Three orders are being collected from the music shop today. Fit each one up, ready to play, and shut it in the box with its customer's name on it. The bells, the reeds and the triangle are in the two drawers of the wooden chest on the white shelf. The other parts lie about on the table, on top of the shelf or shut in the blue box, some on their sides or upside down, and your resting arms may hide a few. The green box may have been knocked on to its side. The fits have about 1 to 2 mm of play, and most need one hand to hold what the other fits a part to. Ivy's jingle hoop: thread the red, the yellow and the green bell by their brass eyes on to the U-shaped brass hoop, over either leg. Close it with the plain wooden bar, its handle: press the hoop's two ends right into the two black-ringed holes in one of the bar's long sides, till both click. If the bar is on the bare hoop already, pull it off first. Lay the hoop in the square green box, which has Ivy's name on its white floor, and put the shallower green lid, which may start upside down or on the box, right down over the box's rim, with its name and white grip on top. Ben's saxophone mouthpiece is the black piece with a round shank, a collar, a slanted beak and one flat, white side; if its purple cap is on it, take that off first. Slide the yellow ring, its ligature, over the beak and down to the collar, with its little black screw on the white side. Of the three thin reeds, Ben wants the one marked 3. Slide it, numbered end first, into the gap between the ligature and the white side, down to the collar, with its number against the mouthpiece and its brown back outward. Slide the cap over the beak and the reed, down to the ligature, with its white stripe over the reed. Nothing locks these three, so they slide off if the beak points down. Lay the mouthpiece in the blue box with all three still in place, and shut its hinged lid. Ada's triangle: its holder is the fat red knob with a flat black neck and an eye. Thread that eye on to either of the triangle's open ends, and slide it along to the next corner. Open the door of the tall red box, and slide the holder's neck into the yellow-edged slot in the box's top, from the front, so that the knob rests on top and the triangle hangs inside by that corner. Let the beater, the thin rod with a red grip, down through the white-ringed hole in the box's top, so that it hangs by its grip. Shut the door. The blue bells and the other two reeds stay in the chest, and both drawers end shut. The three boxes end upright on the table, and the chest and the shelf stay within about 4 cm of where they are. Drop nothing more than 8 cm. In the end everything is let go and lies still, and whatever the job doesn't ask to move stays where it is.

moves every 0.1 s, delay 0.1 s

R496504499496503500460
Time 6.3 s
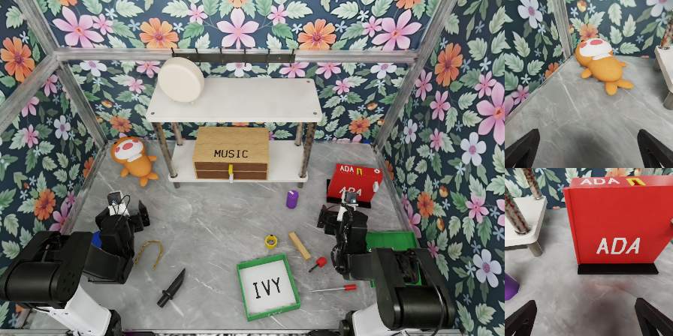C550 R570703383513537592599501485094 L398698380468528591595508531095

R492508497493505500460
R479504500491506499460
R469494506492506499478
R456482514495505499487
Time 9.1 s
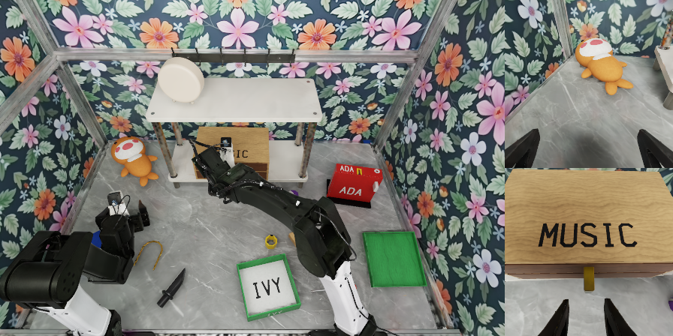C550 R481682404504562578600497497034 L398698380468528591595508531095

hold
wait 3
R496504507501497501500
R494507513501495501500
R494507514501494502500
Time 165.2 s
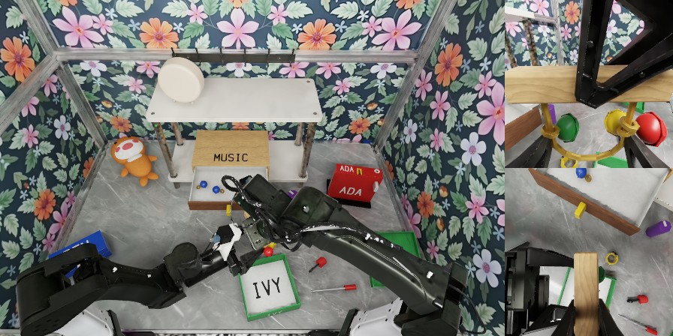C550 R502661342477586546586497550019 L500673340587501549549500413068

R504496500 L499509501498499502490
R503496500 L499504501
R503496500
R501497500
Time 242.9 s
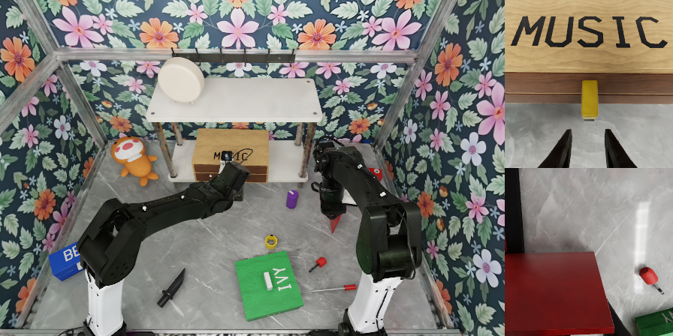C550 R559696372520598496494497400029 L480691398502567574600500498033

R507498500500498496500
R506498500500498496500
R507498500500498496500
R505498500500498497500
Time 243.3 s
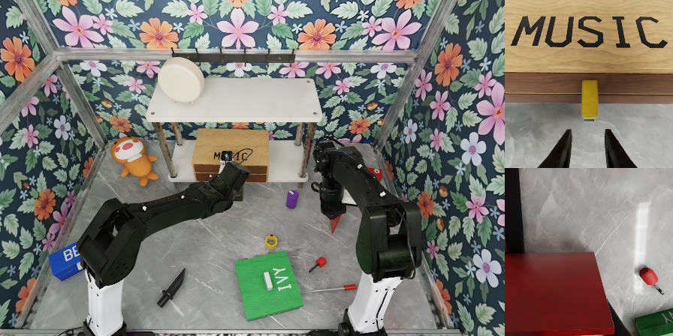C550 R559696372521598496494497400029 L480691398502567574600500498033

R504498499
R502499499
hold
hold
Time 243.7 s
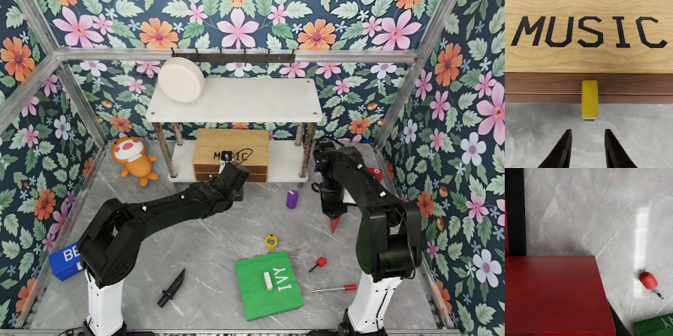C550 R560696372523597496496497400029 L480691398502567574600500498033

hold
hold
R498491492497500500517
R497482485493501499517
R492467490495497501509
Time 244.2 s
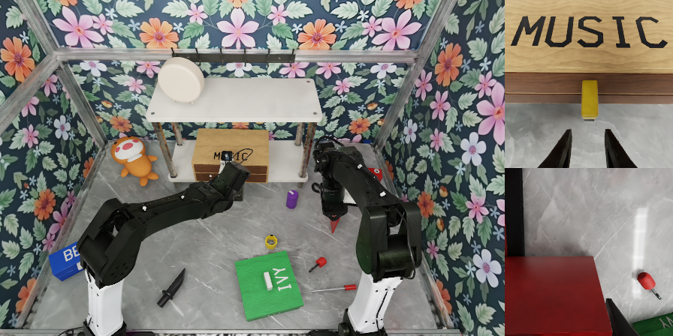C550 R561695371524597495496496400041 L480691398502567574600500498033

R488456497499493502500
R483473491501478507500
R479493480502464510500
R480519465501458512500
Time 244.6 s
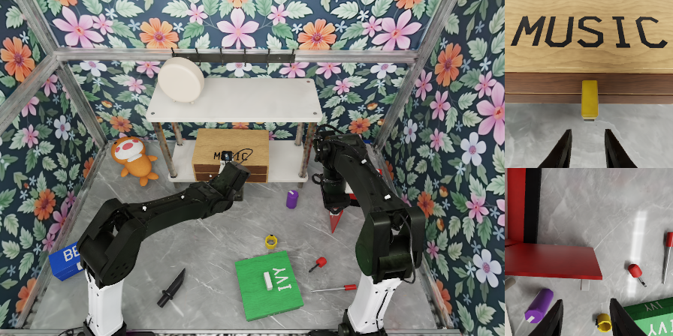C550 R558685370523597498507496400045 L480691398502567574600500498033

R479533464503457514500
R480543467504461514500
R480548471504464514500
R484546480504474512500
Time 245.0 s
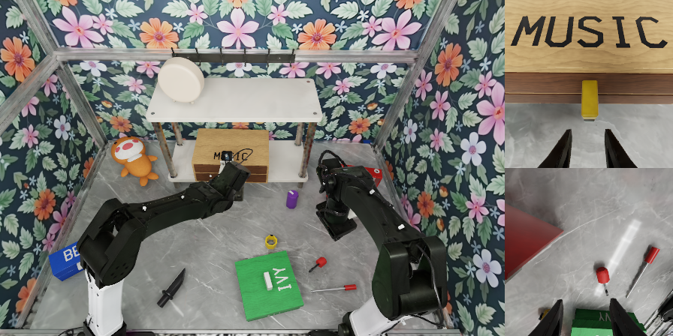C550 R556696353513599499544494410045 L480691398502567574600500498033

R487542487504482510500
R490531493503489507500
R492523493501494505500
R493511498502497505500
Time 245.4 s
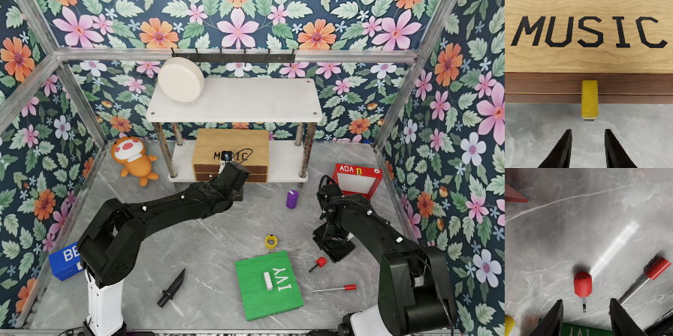C550 R555710344508600498560493420045 L480691398502567574600500498033

R493505501502498504500
R493501503502499504500
R493501502502500504500
R493501502502500504500
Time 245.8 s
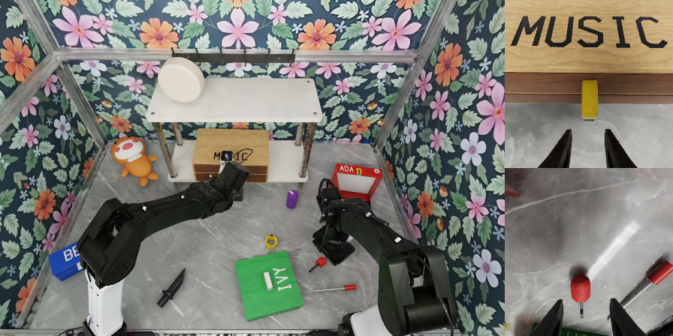C550 R555711343508600498561494421045 L480691398502567574600500498033

R493501502502500504500
R494501501501500503500
R496500500
R498500499
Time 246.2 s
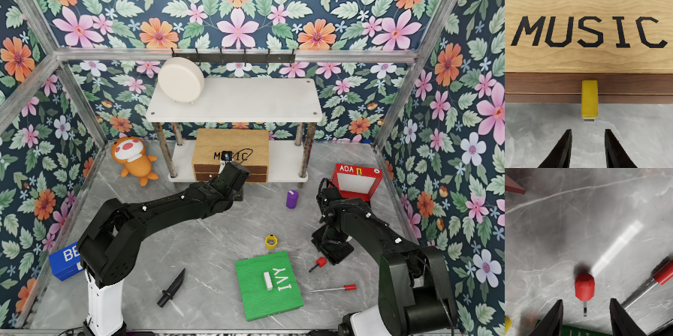C550 R554711344505600499561496421045 L480691398502567574600500498033

hold
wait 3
L502504506501500500500
L503508512502500499500
L504509512
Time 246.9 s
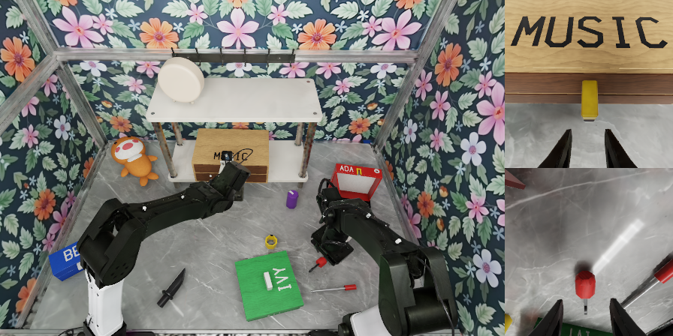C550 R554711344504600499561497421045 L481691399502567574600499498033

L502512514
L501511514
L502508515
L502507513
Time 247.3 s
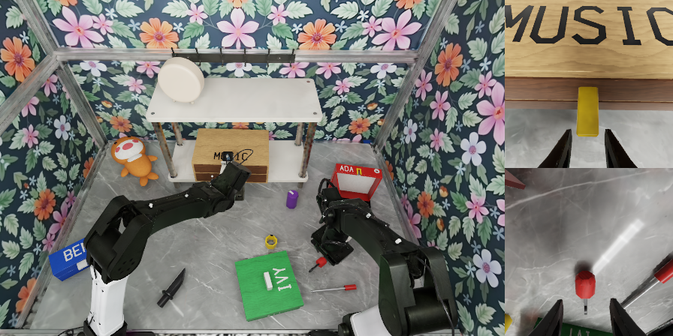C550 R554711344504600499561497421045 L481695402502567574600499498033

L502505510
L501506509501501500500
L501506510
L500508510500500501500
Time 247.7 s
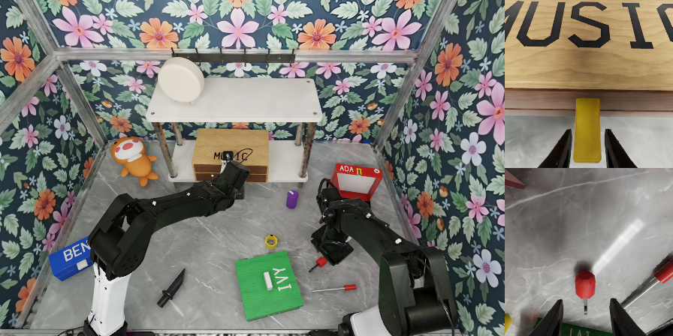C550 R554711344504600499561497421045 L481696404502567574600499498033

L499508509
L500506507
L499505504
L500503503
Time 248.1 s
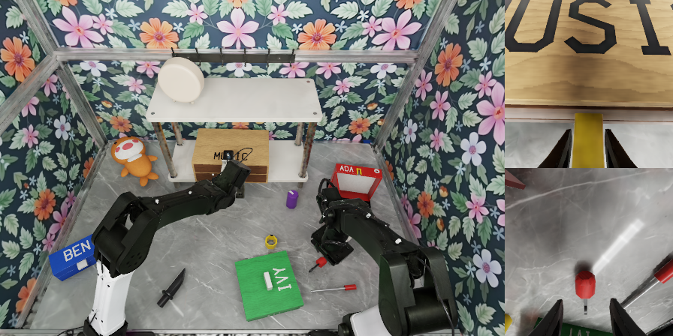C550 R554711344504600499561497421045 L481698406502567574600499499033

L500503503
L500503503
L500503503
L500503503
L500502502
hold
